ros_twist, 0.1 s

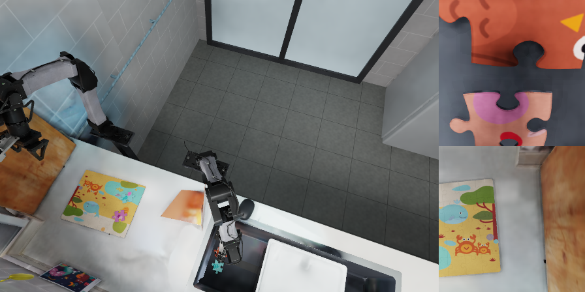R 275 -295 500, 47 1 -88, -1 -100 -2, 92. L 244 450 17, -12 -2 -99, 1 -100 2, 72. Camera 392 458 1323, -41 -15 -90, -34 94 0

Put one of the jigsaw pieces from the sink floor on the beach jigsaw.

right_twist: {linear: {x: 0.000, y: 0.000, z: 0.000}, angular: {x: 0.00, y: 0.00, z: 0.00}}
right_gripper: {position: 0.092}
left_twist: {linear: {x: 0.000, y: 0.000, z: 0.000}, angular: {x: -0.02, y: -0.02, z: 0.00}}
left_gripper: {position: 0.072}
